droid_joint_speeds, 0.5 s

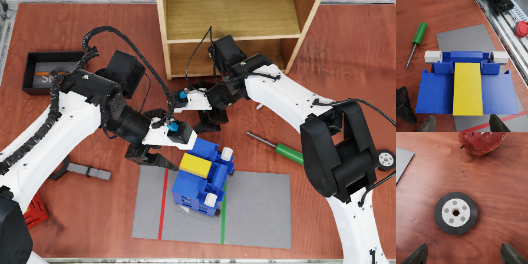R joints 29 137 105 -43 -40 -70, 390 40 38, -14 66 -74, 97 25 5, 73. L joints -23 100 77 -62 47 83, 255 60 163, -24 -70 -68, -95 32 0, 53. Camera 22 22 855, 37 0 -93, 0 -100 0

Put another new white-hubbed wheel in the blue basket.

[0.00, 0.00, 0.00, -0.01, -0.01, -0.01, 0.22, 0.00, -0.01, 0.00, 0.01, -0.01, -0.01, 0.45]
